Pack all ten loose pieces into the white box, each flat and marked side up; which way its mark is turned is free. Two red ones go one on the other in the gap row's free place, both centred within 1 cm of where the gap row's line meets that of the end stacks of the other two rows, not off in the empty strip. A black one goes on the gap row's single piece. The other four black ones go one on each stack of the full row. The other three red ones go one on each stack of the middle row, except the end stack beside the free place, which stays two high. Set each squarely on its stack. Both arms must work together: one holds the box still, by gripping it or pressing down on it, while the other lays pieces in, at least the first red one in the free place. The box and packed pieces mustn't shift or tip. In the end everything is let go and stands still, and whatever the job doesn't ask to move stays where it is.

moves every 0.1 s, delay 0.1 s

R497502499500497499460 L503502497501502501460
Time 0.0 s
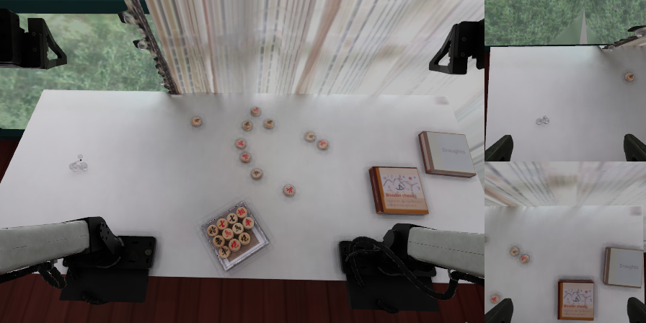C566 R592580330500589546600502497094 L416577334500587549600502497094

R494504499499494499460 L507504495502504503460
R486510497498486497474 L516508487506510507460
R478515495497478495494 L524507480510515511460
R466522492497468492500 L534508470516522515460
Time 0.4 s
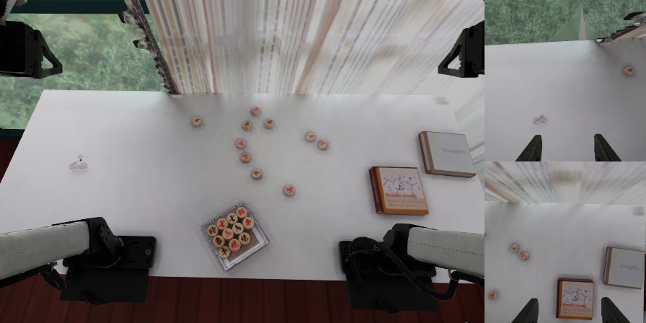C566 R590583329498590543600500503051 L420582331502588548599504490035

R460522490498460490500 L539509466520525519475
R453525487499455489500 L544514461522528521492
R452527486499453489500 L545515459523527522500
R452531484499452488500 L542516459524524521500
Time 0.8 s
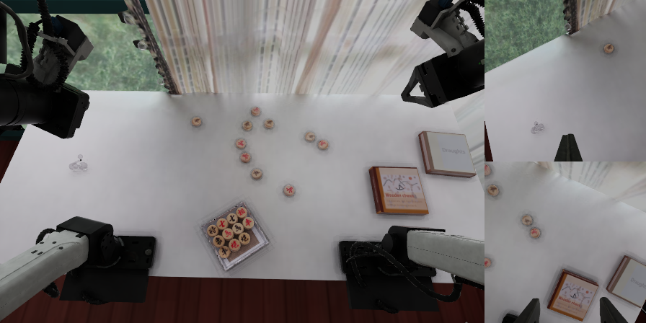C566 R577593324490594534591495542050 L437589316507581559587525456000

R454531484499452488500 L538515459525519519500
R456532483499452488500 L533517460525514518500
R457532483500452488500 L526519460527511518500
R458534482499453489500 L524520462528510518500
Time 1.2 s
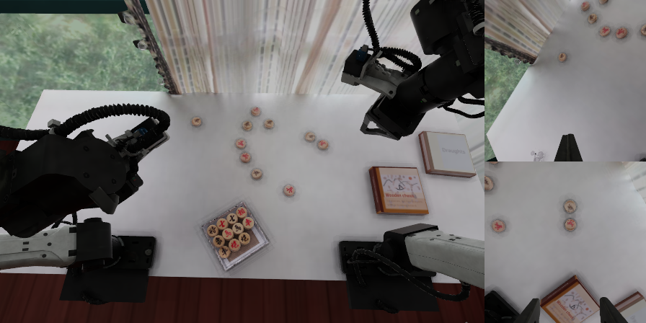C566 R560604317485597521558491581050 L459597296521572567552550430000

R459535481499453489500 L526519462529512516500
R460538481498453489500 L529518461528516513500
R461543481496453488500 L532520459526521512500
R463547481496454488500 L534525459523524512500
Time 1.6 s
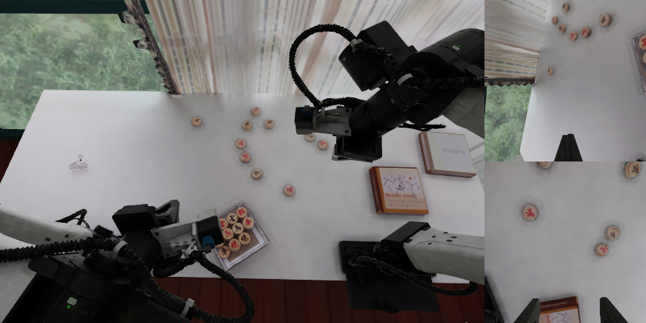C566 R546616309487599511510490599050 L473609279522561577520574436000

R464548481496455488500 L538531457522527513500
R469548484497460490500 L537539461519526512500
R473547487497465492500 L534544466517524512500
R483542492499474494500 L526541478513519508500
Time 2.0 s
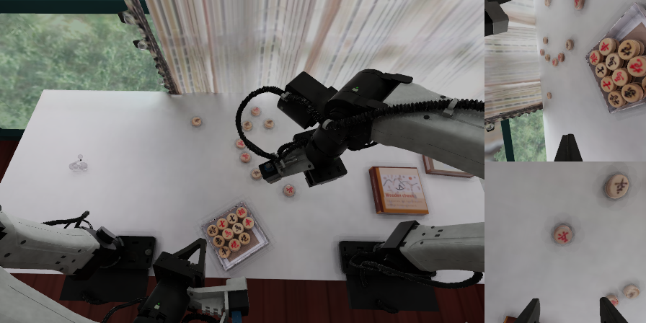C566 R534631301496600501465498594050 L484622264532552579491585448000

R488537495499481496500 L520537485510515505500
R493527499500489498500 L513525493508510502500
R497520500500493498500 L510516496507507500500
R500512499500496498500 L506506499506505499500
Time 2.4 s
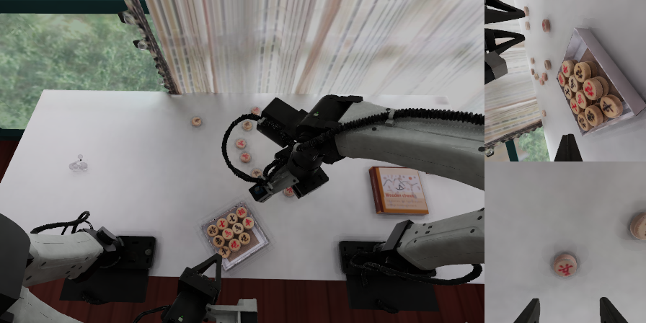C566 R530641300498600500450499586050 L489636260538550577479586454000

R502508497500497498500 L503500502507504500500
R503507495499497497500 L500496503507503500500
R505506494498497497500 L499495504508503501500
R505506495498497496500 L499495505508503501500
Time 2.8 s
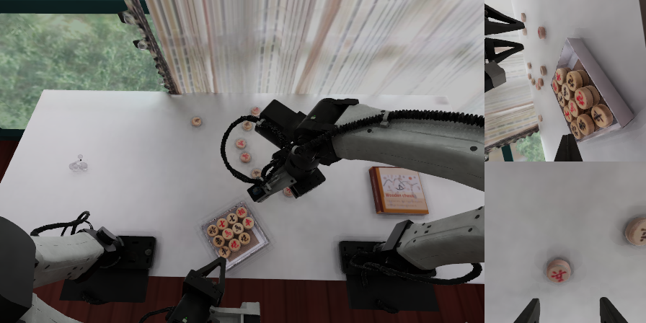C566 R529642301497600502448497586050 L490638258540551576480586453000

R506506494498498496500 L499495505508503501500
R505505495498498497500 L498495505507502502500
R504503496498499498500 L498496504505501502500
R503501498 L497497503504501502500
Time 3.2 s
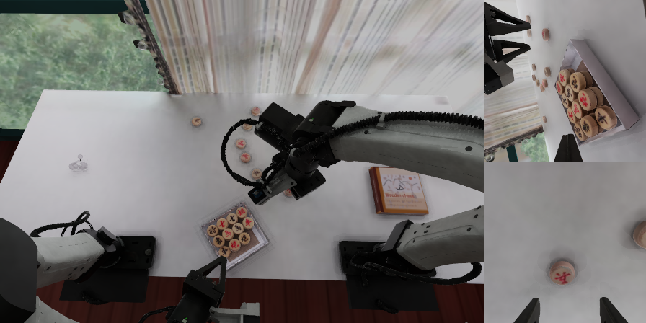C566 R529643300499600501447498585050 L491637259542547577480588457000

R502501498 L497497503503500502500
R502500498 L497498502
R502500498 L498499502
R502500498
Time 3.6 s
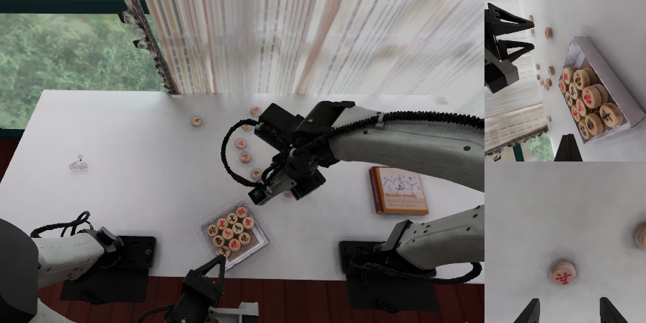C566 R529644300499600501446499584049 L490636260542546579478589460000

R502500498
R502500498
R502500499
R502500499
R502500499
R502500499
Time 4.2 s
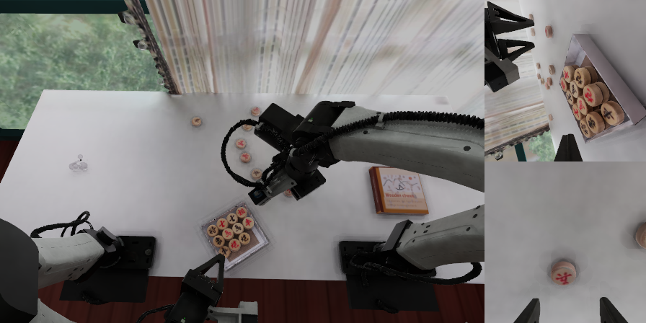C566 R529644300499600501446499584049 L490636260541545579477589461000

hold
hold
hold
hold
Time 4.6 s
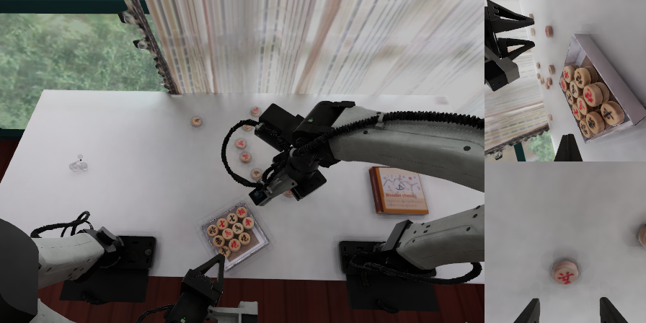C566 R530644300500600500446499584049 L490636260541545579478589460000

R500506499 L501508498
R500512498500499499500 L501516496
R499516498 L501521495
R495516501501499501500 L502523493497501498500
R491513505502499503500 L502521492496501497500
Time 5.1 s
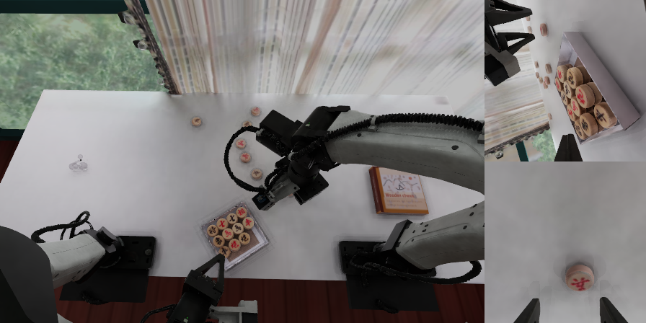C566 R533647297504600497446505584049 L490640260540544580476589463000

R489511506503499504500 L501520493496501497500
R488509507504499504500 L499518495497501498500
R489507506504499504500 L498515496497501498500
R489504506504499504500 L498513497497501499500
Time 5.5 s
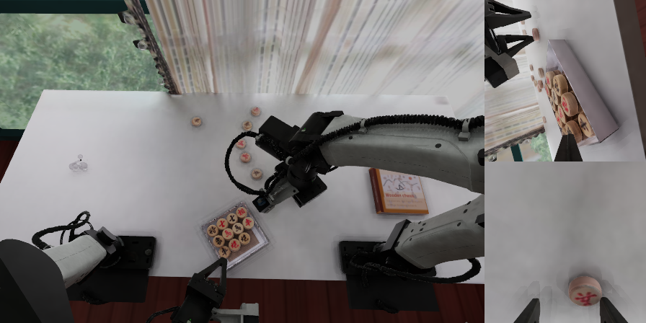C566 R533651297505600496446506584049 L490644258541545580477589462000

R489502507504499504500 L499512498
R489501507503499504500 L499513499
R490501506503499504500 L498513500
R490501506503499504500 L498511501
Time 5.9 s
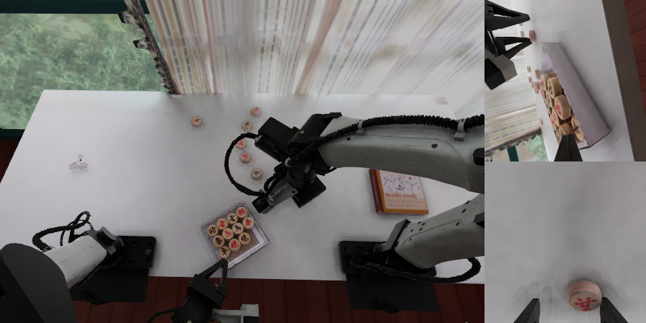C566 R532651297505600496446506584049 L491646258542545579478589461000

R491500506503499503500 L498509501
R493500504502499502500 L498507500
R496499503 L498507500
R497499502 L498506501
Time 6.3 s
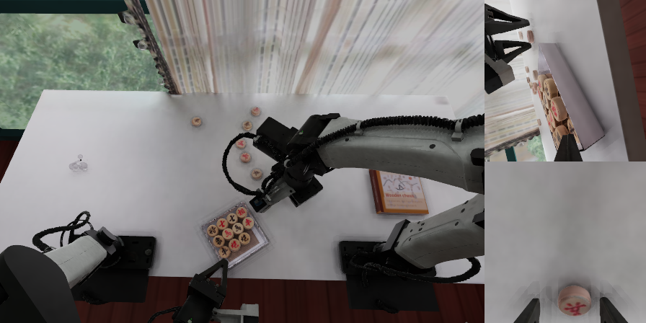C566 R530652298502600498445503584049 L491647258542545579478589460000

R498499502 L498506501
R499499501 L498505500
R499498501 L498505500
R499498501 L498504500
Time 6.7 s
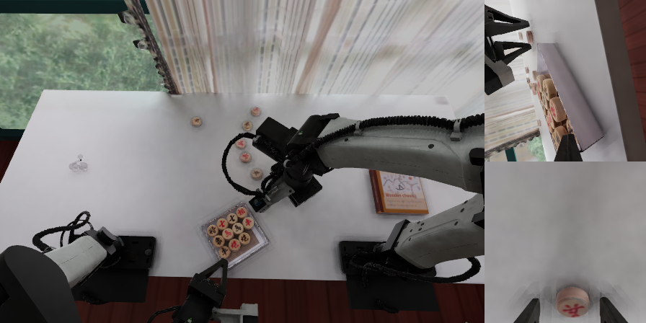C566 R530652298502600499445502584049 L491647258543545579478589461000

R499498501 L498504500
R499498501 L498504500
R499498501 L498504500
R499498501 L498504499
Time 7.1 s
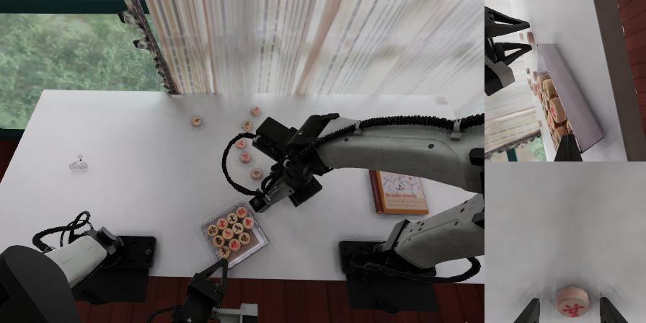C566 R530652298502600499445502584049 L491647258543544578478590462000

L498504499
L498504499
L498504499
L498504499
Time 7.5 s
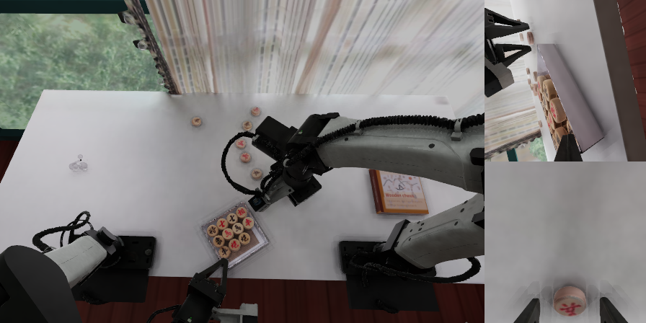C566 R530652298502600499445502584049 L491647258543544578477590462000

R501500499500501500468 L498504499
R501500499500501500468 L498504499
R501500499500501500484 L498504499
R501500499500501500495 L498504499
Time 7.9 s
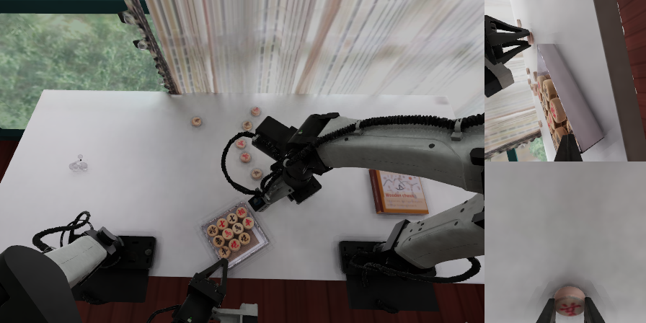C566 R530652299502600499445502584024 L491647258543544578477590462000

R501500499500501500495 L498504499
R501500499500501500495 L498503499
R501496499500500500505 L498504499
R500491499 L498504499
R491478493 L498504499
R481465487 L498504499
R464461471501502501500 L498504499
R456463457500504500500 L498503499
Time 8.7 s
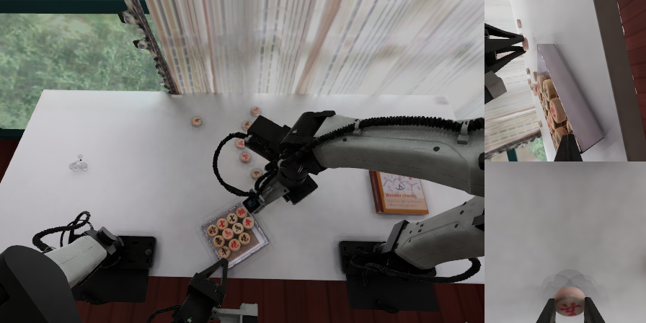C566 R524646297501600500442500582024 L491647258543544578477590462000

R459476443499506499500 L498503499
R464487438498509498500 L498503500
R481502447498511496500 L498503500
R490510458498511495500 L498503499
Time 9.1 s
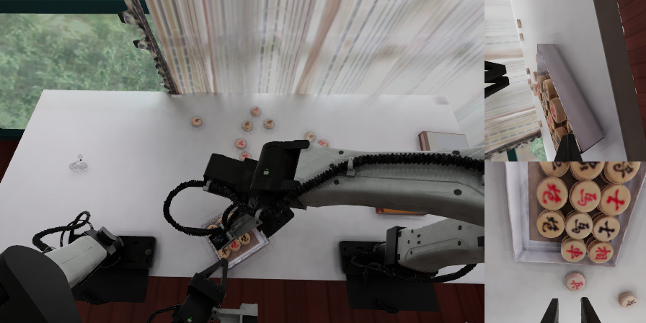C566 R509638278496600502439496579019 L491647258543544578477590462000

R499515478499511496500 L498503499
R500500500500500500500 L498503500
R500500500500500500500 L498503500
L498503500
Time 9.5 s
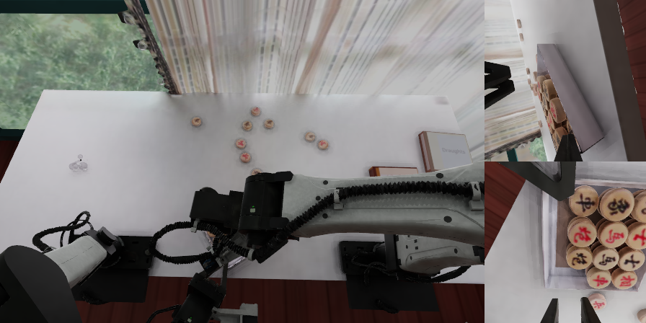C566 R507639270498600501442498582019 L491647258543544578477590462000

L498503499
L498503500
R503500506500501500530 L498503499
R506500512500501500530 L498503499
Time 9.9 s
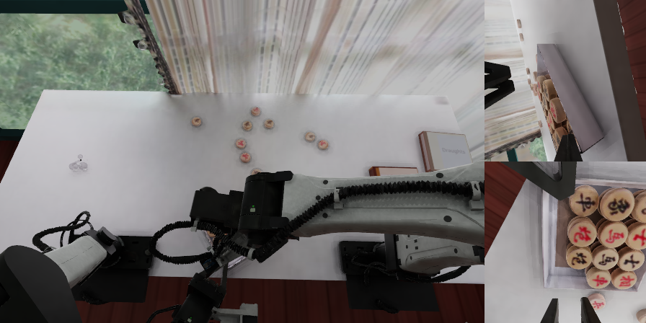C566 R507639270498600501442498581026 L491647258543544578477590462000

R515501527499503499516 L498503500
R523502541499504499500 L498503499
R526507543499503499500 L498503499
R527511537499501498500 L498503500
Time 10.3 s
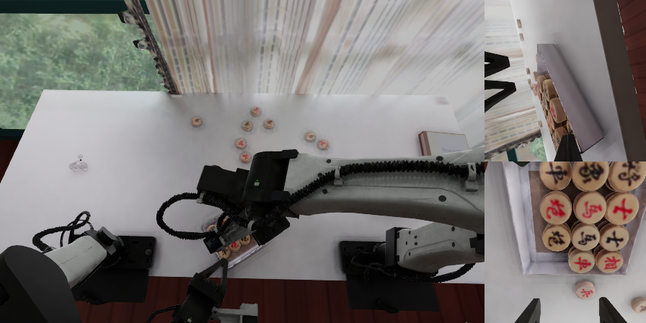C566 R510640280499600501447499585048 L491647258543544578477590462000

R517514522 L498503500
R508517513500497501500 L498503499
R502516505501496502500 L498503499
R500515503500497502500 L498503500
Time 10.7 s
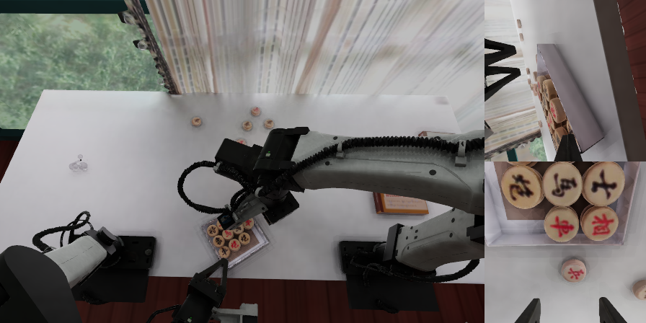C566 R515643287502600500449501586048 L491647258543544578477590462000

R500511504 L498503499
R500509503 L498503499
R501508502 L498503500
R502508501 L498503500
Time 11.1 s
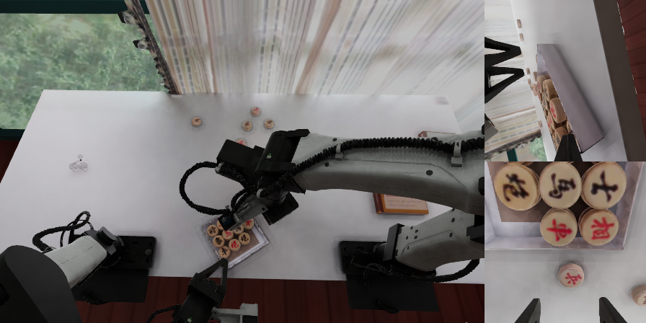C566 R515644288500600501447499585048 L491647258543544578477590462000

R503508501 L498503499
R503508501 L498503499
R502507501 L498503499
R500505500 L498503499
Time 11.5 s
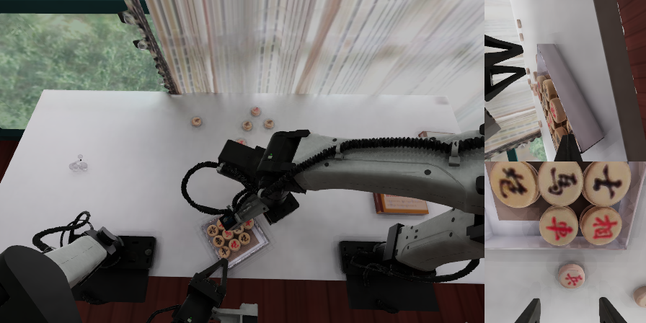C566 R516645288500600501447500585048 L491647258543544578477590462000

R499503499 L498503500
L498503500
L498503499
L498503499
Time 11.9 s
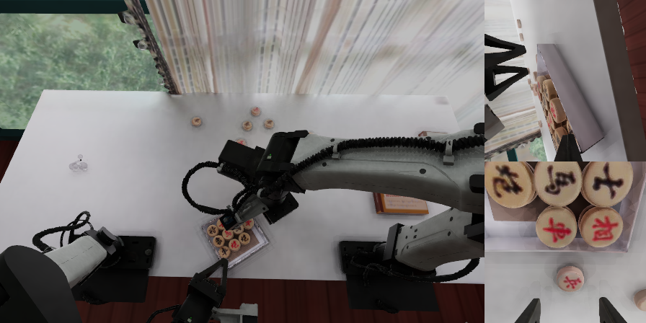C566 R515646288500600501447499585048 L491647258543544578477590462000

R500506498 L498503500
R499511498 L498503499
R499514498 L498503499
R497513499 L498503499
R495508500 L498503500
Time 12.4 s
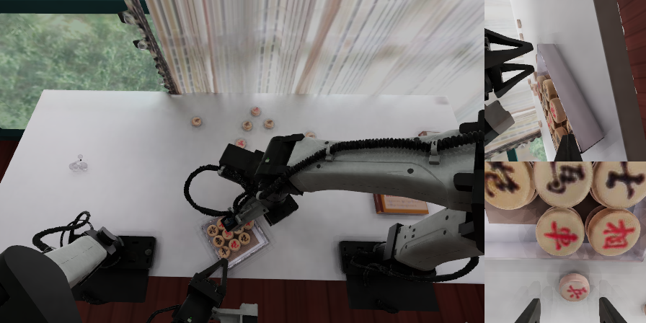C566 R516650288502600500447501585048 L491647258543544578477590462000

R495506500 L498503499
R496503500 L498503499
R497501499 L498503499
R498500499 L498503499
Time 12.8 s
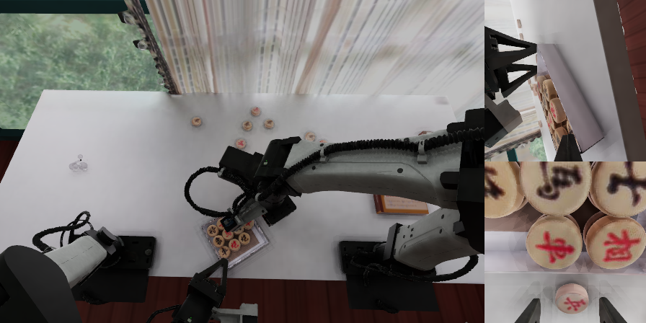C566 R515652288501600500447500585048 L491647258543544578477590462000

R498500498 L498503499
R498500498 L498503499
R498500498 L498503499
L498503499
L498503499
R499499500501500500469 L498503499
R499499500501500500469 L498503499
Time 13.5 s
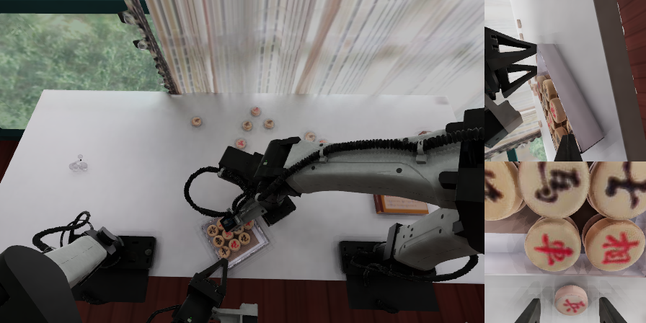C566 R515652288500600500447500585041 L491647258543544578477590462000

R499499500501500500484 L498503499
R499499500501500500495 L498503499
R500499500501500500495 L498503499
R500499500501500500495 L498503499
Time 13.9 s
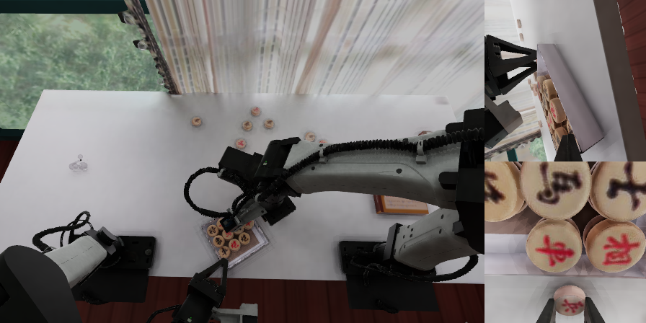C566 R515652288500600500446500584024 L491647258543544578477590462000

R500495501501500500505 L498503499
R500490501 L498503499
R500478501 L498503500
R500465501 L498503499
R500457501 L498503499
R501455501 L498503499
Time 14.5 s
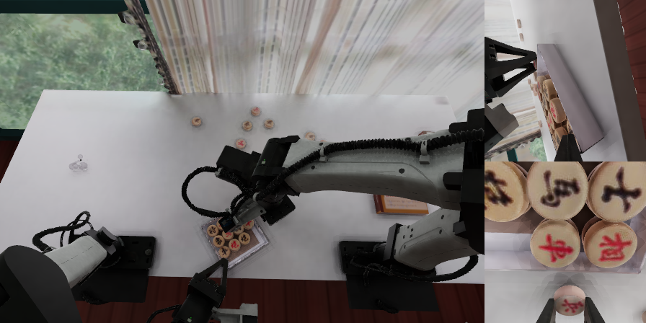C566 R514649288501600500446500584024 L491647258543544578477590462000

R500465490 L498503500
R498476481 L498503500
R493484465 L498503499
R487486457 L498503499
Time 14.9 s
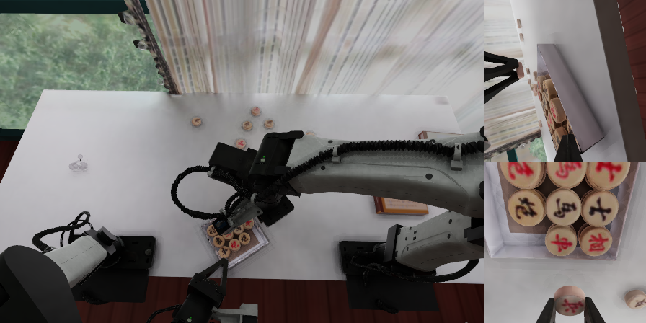C566 R512642284500600500445500583024 L491647258543544578477590462000

R488489460501504500500 L498503499
R491493468501505500500 L498502499
R497500484501506500500 L498503499
R500505495501506500500 L498503499
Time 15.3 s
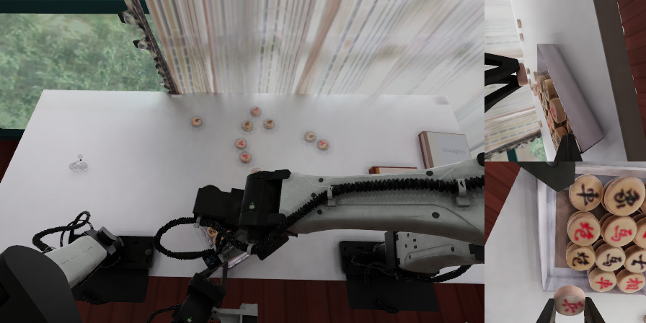C566 R508642270500600500443500582024 L491647258543544578477590462000

R501507501501504500500 L498503500
R501508502 L498503499
R500505502 L498503499
R500504503 L498503500
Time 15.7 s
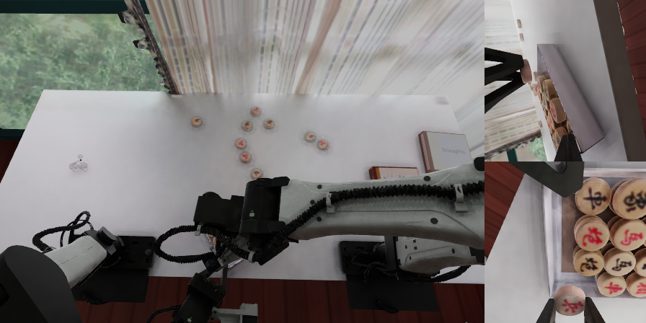C566 R508643269501600500446500584024 L491647258543544578477590462000

R501503502 L498502499
R502503502 L498503499
R502502502 L498503499
R502502502 L498503499
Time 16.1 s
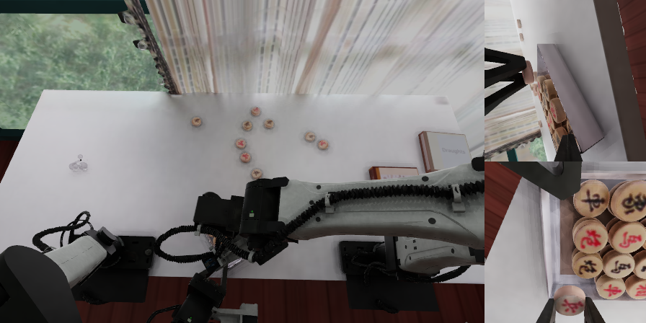C566 R508643269500600500446500584024 L491647258543544578477590462000

R501501502 L498503499
R501501502 L498503499
R501501502 L498503499
L498503499
L498503499
L498503499
L498503499
R500503501 L498503499
R501506502500501500500 L498502499
R501507502 L498503499
R500506502 L498503499
